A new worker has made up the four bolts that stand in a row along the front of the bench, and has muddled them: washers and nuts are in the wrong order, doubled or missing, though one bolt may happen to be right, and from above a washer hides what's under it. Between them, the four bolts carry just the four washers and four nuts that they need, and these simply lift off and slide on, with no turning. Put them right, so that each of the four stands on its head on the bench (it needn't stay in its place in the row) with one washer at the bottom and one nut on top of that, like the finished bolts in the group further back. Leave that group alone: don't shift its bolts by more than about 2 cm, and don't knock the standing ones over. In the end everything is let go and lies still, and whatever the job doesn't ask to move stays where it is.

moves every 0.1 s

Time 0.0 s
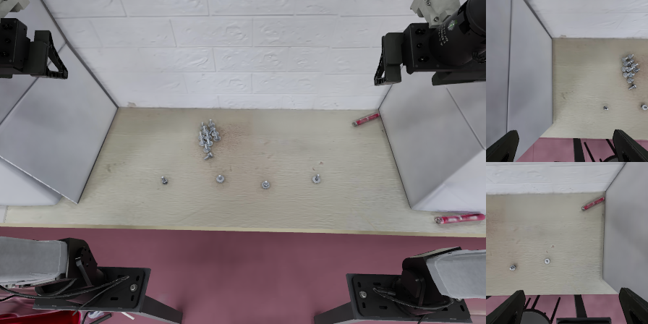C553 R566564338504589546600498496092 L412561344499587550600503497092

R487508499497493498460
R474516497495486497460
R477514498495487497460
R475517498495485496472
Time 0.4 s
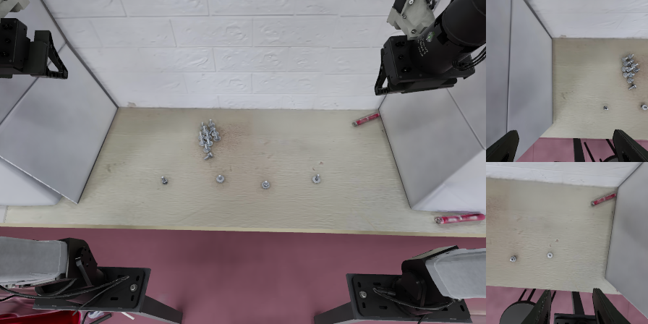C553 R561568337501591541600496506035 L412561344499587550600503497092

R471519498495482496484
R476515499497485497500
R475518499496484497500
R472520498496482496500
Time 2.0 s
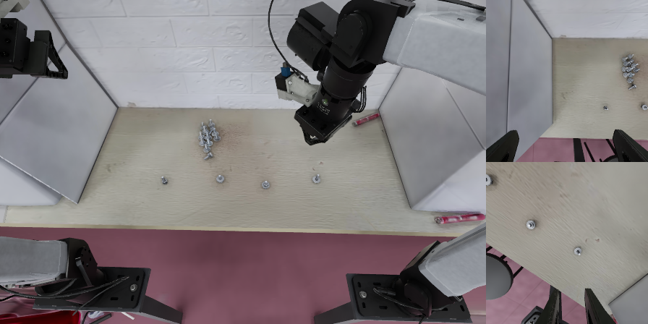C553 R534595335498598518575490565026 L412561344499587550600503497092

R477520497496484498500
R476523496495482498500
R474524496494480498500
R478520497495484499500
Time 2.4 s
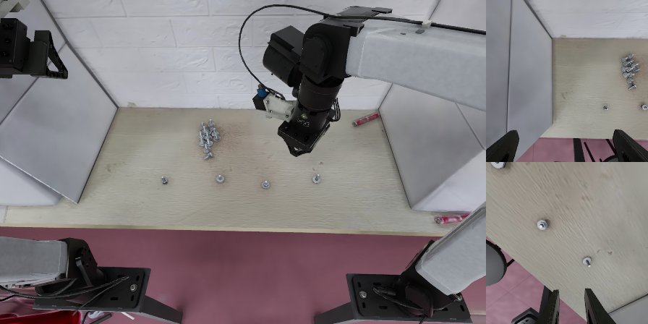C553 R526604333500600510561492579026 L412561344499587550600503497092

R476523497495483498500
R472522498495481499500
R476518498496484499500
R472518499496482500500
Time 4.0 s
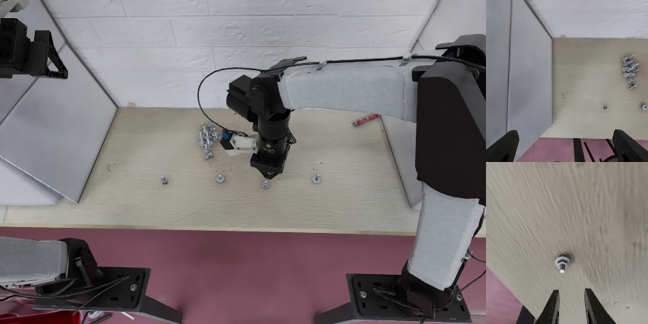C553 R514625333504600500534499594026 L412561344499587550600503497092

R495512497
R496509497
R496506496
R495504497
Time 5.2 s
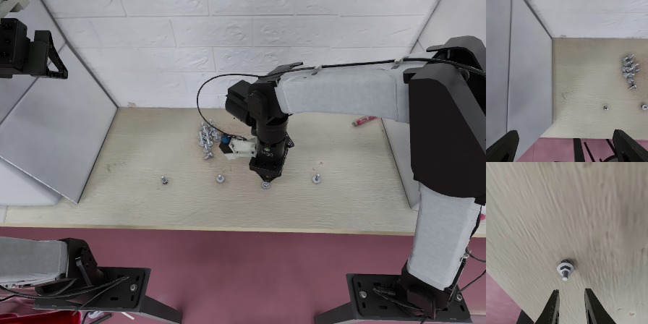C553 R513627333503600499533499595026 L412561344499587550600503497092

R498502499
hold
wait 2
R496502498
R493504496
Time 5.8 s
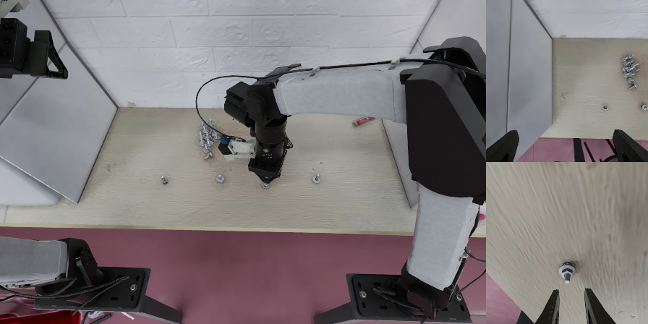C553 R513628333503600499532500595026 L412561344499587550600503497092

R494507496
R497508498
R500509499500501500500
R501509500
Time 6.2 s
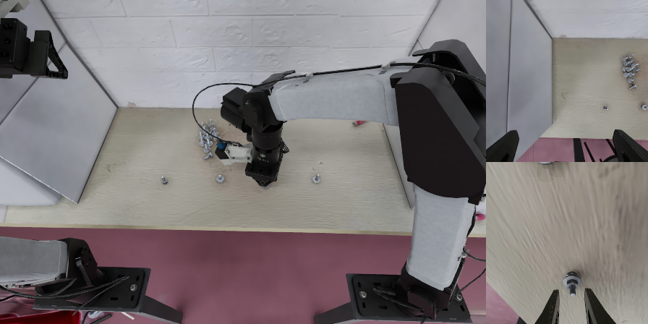C553 R511631332503600500530500595026 L412561344499587550600503497092

R501507500
R502507499
R501507500500500500500
R501505500
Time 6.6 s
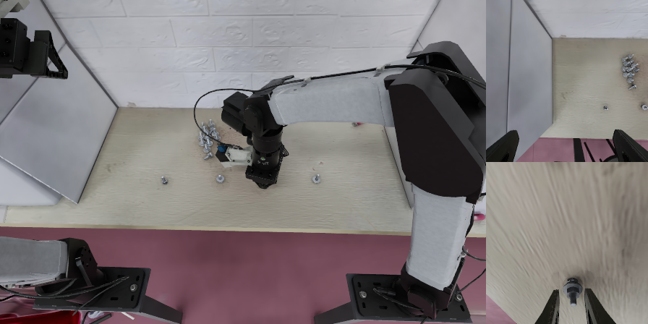C553 R511633332502600500530500595026 L412561344499587550600503497092

R501503500
hold
hold
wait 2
R501500500500500500482
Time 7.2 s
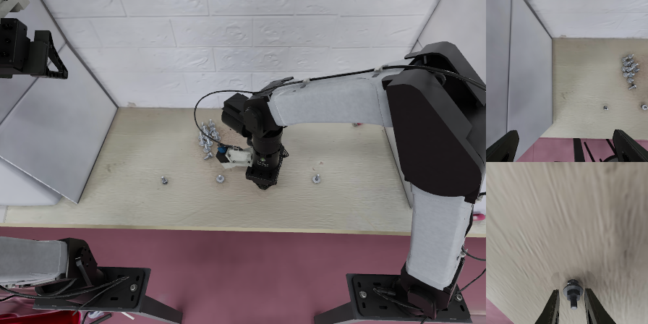C553 R511634331503600500530500595021 L412561344499587550600503497092

R501500500500500500482
R501500500500500500492
R500499500
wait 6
R500495501
R500490501501500501500
R499487502502500502500
R498484503503500503500
R498478503504500504500
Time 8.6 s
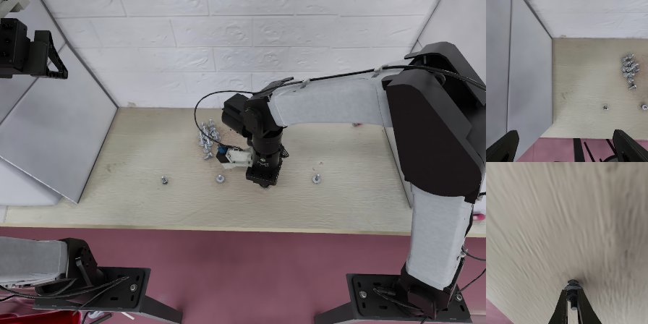C553 R511634331503600499530500595011 L412561344499587550600503497092

R498472503505500505500
R498457506505508506500
R499445509505516507500
R506445514505523508500
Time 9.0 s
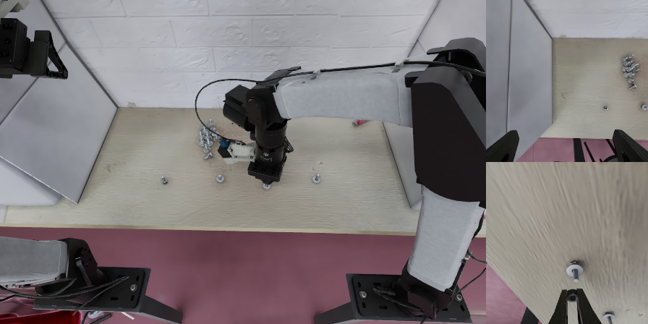C553 R512626330503600499536500593011 L412561344499587550600503497092

R513448516506527508500
R526457515504529506500
R531465515503530505500
R535472514503529505500
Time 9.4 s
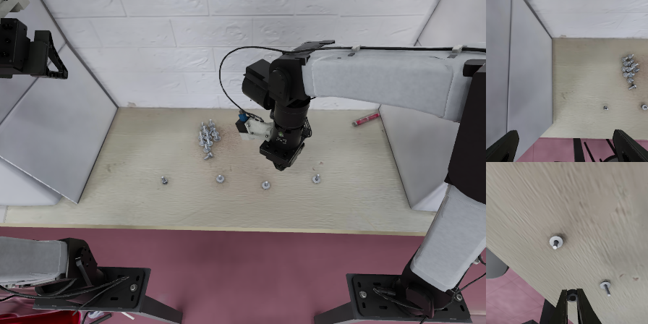C553 R519617333500600500556500583011 L412561344499587550600503497092

R539478511502529504500
R542486506500529503500
R543492505500528502500
R543498504500528502500
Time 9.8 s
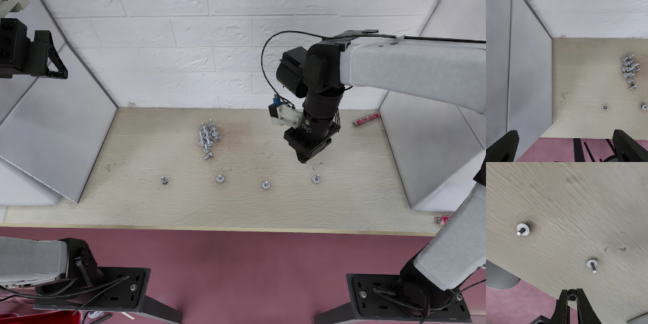C553 R534615336499600498579502561011 L412561344499587550600503497092

R540501504500526502500
R528499504501520502500
R513501504502512502500
R504505504504507502500
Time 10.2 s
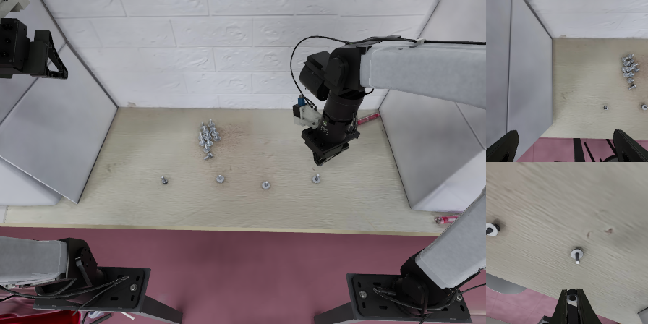C553 R542618336498600497588503547011 L412561344499587550600503497092

R502508504503505502500
R503508502502504501500
R503506502502504501500
R503506502502503500500
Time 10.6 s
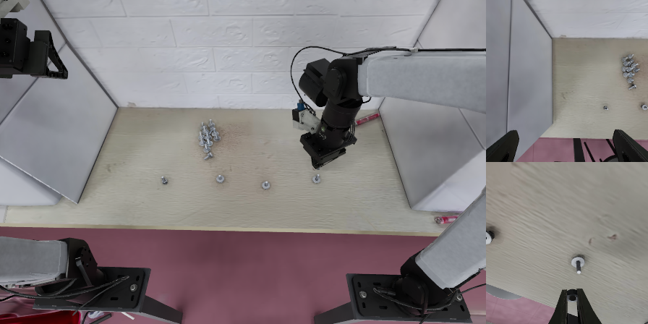C553 R542622336497600498589503546011 L412561344499587550600503497092

R503506502501503500500
R503506502501503500500
R504507502501503500500
R504509501500503500500
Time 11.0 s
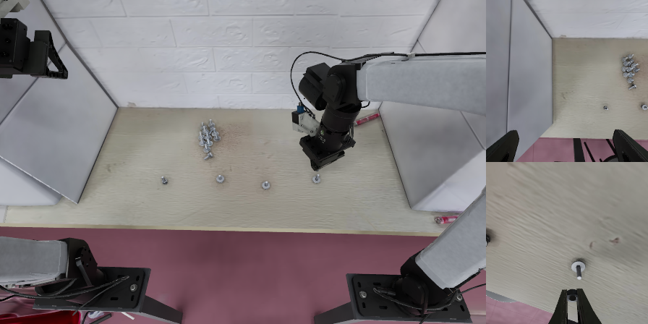C553 R542624337497600499589503546011 L412561344499587550600503497092

R504508501500503500500
R504505502500503499500
R504502502500503499500
R503501502500503500500
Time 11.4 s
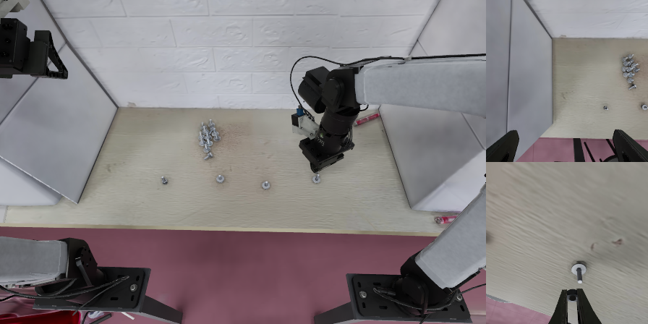C553 R542626336497600499589503546011 L412561344499587550600503497092

R503500503501503500500
R503500503501503500500
R503500502501503500500
R504500502500503499500
R504500502500503499500
R503500502501503500500
R503500502501503500500
R504500502500503500500
R503499503501503500500
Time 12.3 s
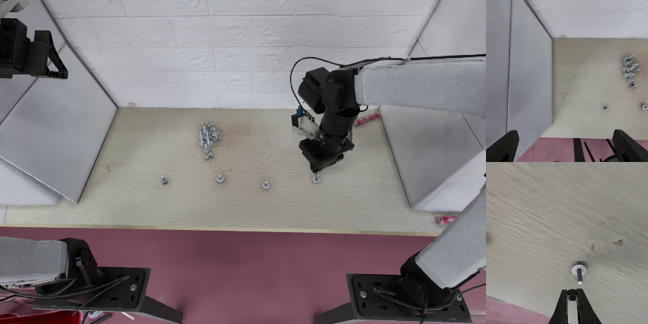C553 R542626336497600499589503546011 L412561344499587550600503497092

R503499503501503500500
R503499503501503500500
R503499503501503500500
R503499503501503500500
R503499502500503499500
R503499502
R502499502
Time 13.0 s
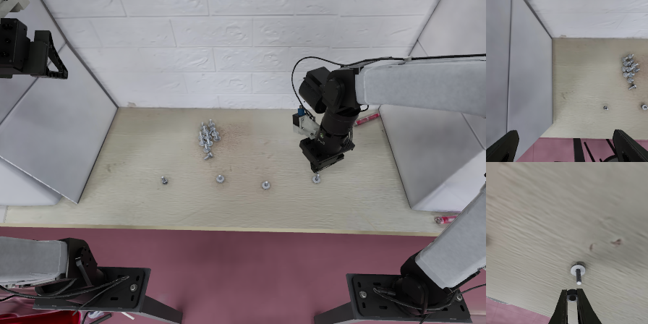C553 R542626337497600499590503544011 L412561344499587550600503497092

R502499501
R502499502
R502499502
R502499502
R502499501
R502499501
R503502501
R504504501499501499500
R505507500498501499500
R505509500498501498500
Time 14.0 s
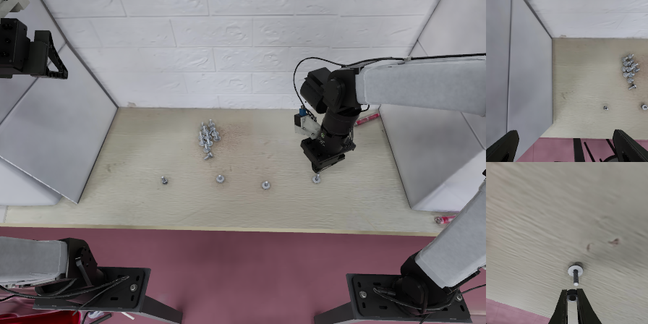C553 R543627337497600498591503542011 L412561344499587550600503497092

R505510499498501498500
R504508499
R504505499
R502503500
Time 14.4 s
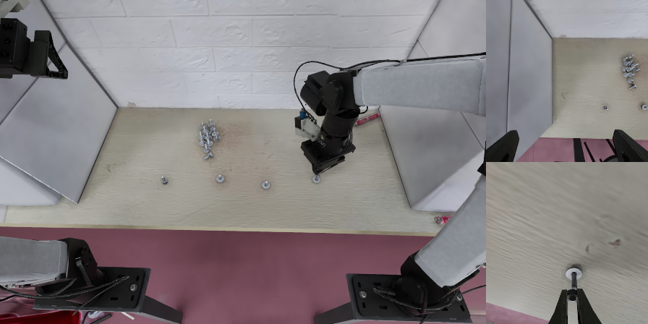C553 R544629337498600497591503542011 L412561344499587550600503497092

R502502500
R502502500
R502502500
R502502500
R502502500
R501502499
R501502499
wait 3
R501501500
R502502500499500499500
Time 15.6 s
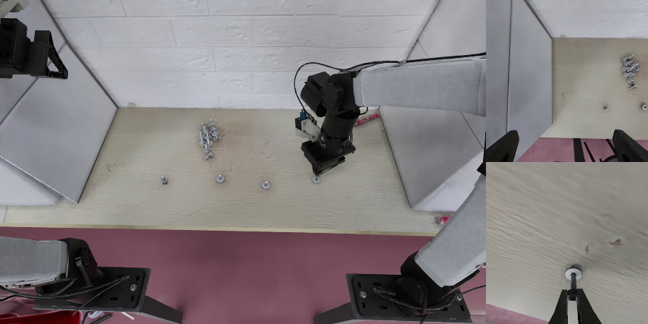C553 R544629336498600496591503542011 L412561344499587550600503497092

R501502500
R501501501
hold
R500498501
R501498501
R501498501
R500498501
R500498501
R500498501
R500498501
R500498501
R500498501
R500498501
R500498502
R500498502
R499498502
R499498502
R499498502
R499498502
R499498502
R499498502
R499498502
R499498502
R499498502
R499498502
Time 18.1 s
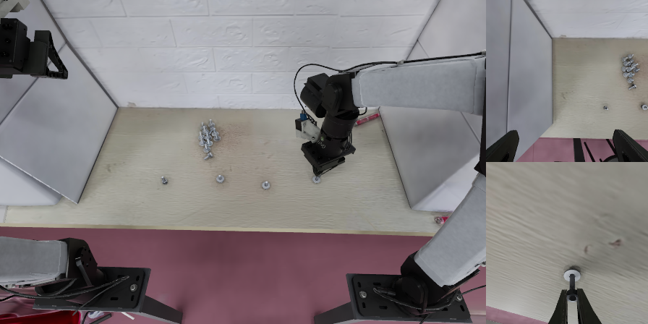C553 R545630336499600496591503541011 L412561344499587550600503497092

R499498502
hold
hold
hold
hold
R500501499
hold
R501501498
R501501497
R501501497
R501501497
R501501497
R501501497
R501501497
R501501497
R501501497
R501501497
R501501498
R501501498
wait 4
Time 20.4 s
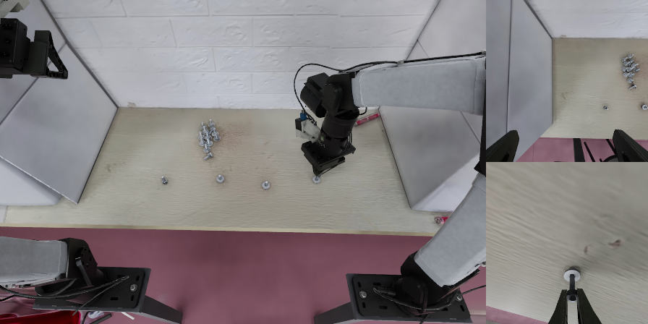C553 R545630336499600496591503541011 L412561344499587550600503497092

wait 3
R500501499499500500500
R500503499
R500503499
R500503499
R500503499
R500503499
R500503499
R500503499
R500503499
R500503499
R500503499
R501503499
R501503499
R501502499
R501502499
R501502499
R501502499
R501502499
R501502499
R501502499
R501502499
R501502499
R499490503501500500500
R497477507503500501500
R489458509507500503500
R480440514513499506500
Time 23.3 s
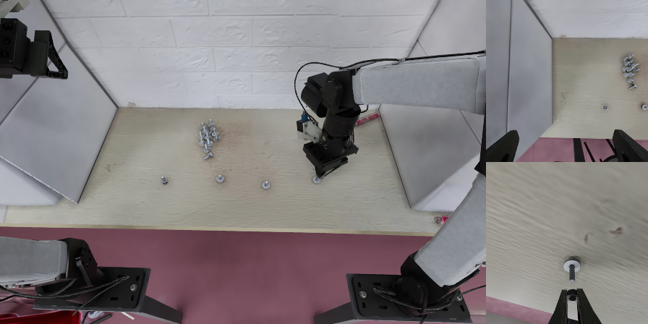C553 R545627335500600492591503541011 L412561344499587550600503497092

R482452513512499506500
R486473507508499504500
R494494504503500502500
R497501505
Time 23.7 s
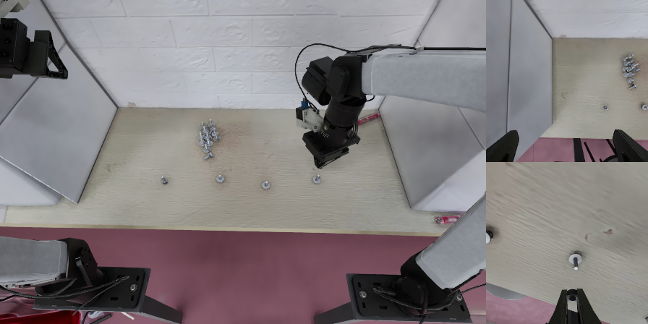C553 R543621336498600498591503542011 L412561344499587550600503497092

R499504504
R499506505
R498506505
R499506505
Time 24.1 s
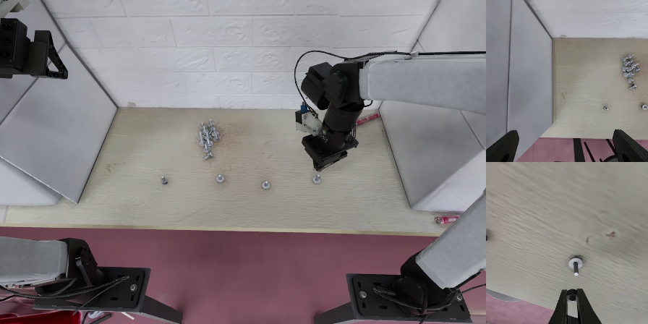C553 R543624336498600498591503542011 L412561344499587550600503497092

R499505505
R499505505
R499504505
R499501504
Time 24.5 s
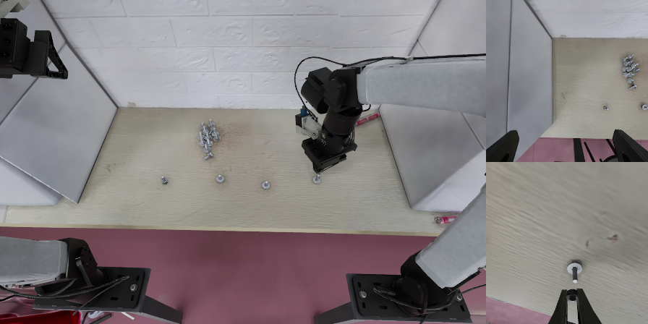C553 R544626336498600498591503542011 L412561344499587550600503497092

R498499504
R497497505
R497497505
R497496505
R497496505
R497497505
R497497505
R497497505
R497497505
R497497505
R498497505
R498496504
R498496504
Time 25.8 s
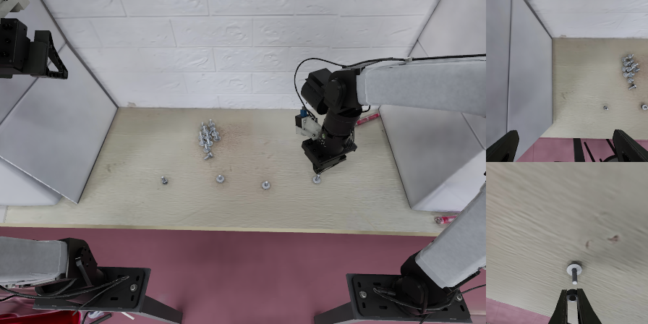C553 R544627336498600498591503542011 L412561344499587550600503497092

R498496504
R498496504
R498496504
R498496504
R498496504
R498496504
R498497504
R498498503
R499499501
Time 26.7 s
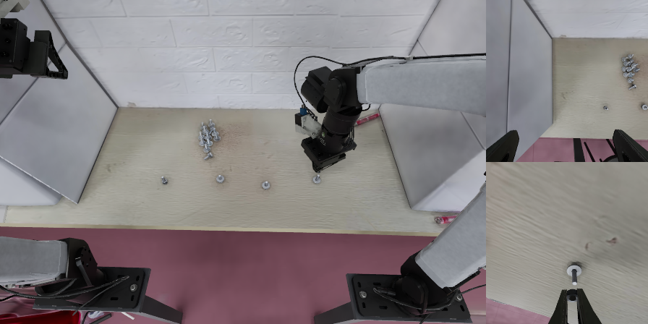C553 R544626337497600499591503542011 L412561344499587550600503497092

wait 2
R500502500
R501505500499500499500
R503508498
R504510497497501498500
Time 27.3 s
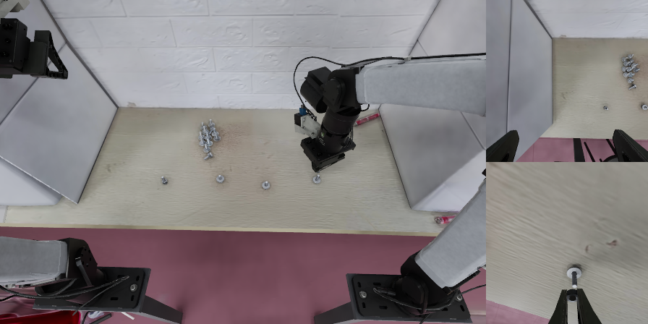C553 R543627337497600499591503542011 L412561344499587550600503497092

R504510497497501498500
R504509496497501498500
R504507496
R503505497
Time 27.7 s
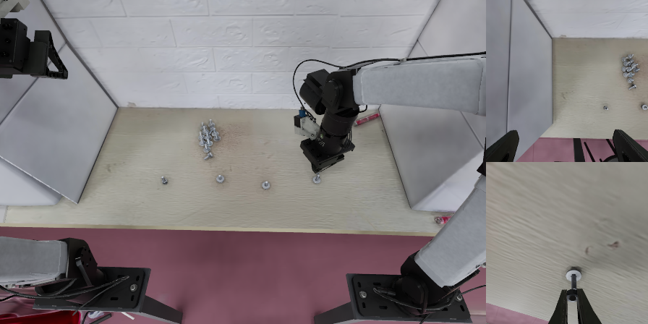C553 R544628337498600498591503542011 L412561344499587550600503497092

R503505497
R503504496
R503504496
R503504496
R503504496
R503504496
R503504496
R503504496
R503504496
R502504497
R501503498
R501502499
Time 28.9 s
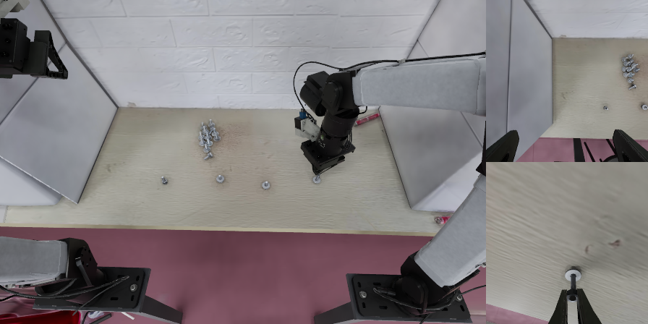C553 R544629337498600496591503542011 L412561344499587550600503497092

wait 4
R500503498499500500500
R500506498498500499500
R501506498
R500504499
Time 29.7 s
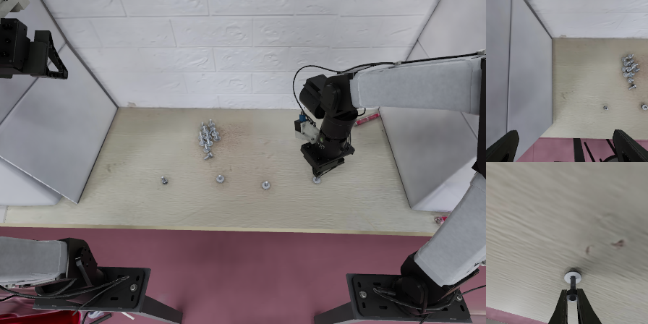C553 R545631336499600495591503542011 L412561344499587550600503497092

hold
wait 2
R500502499498500500500
R500505499497500499500
R500507500499500500500
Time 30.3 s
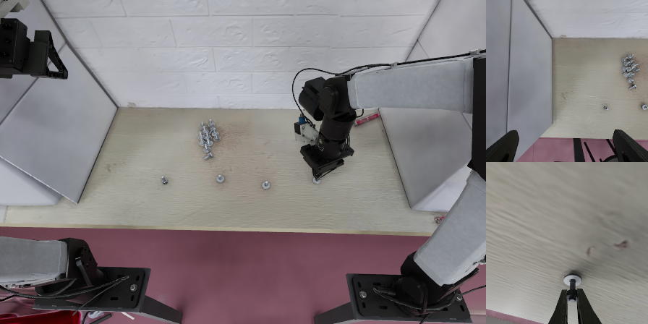C553 R545632336500600493591503542011 L412561344499587550600503497092

R499506501
R499504501502500501500
R500502499
hold
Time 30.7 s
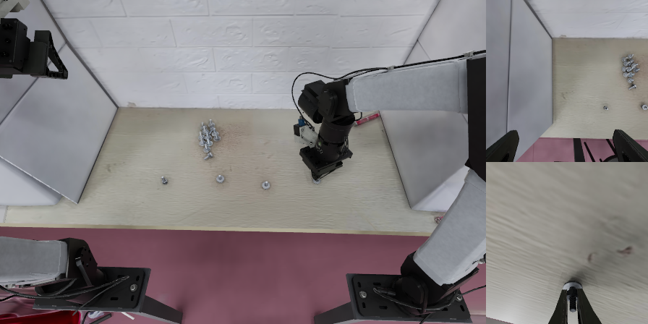C553 R545634336500600494591503542011 L412561344499587550600503497092

hold
hold
R500499500500500500515
R500499500500500500515
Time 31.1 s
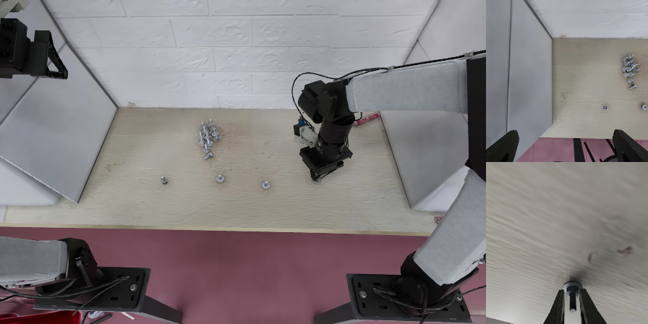C553 R545634336500600494591503542020 L412561344499587550600503497092

R500499500500500500509
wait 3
R497489505503500501500
R495478509505500502500
R495472510505500503500
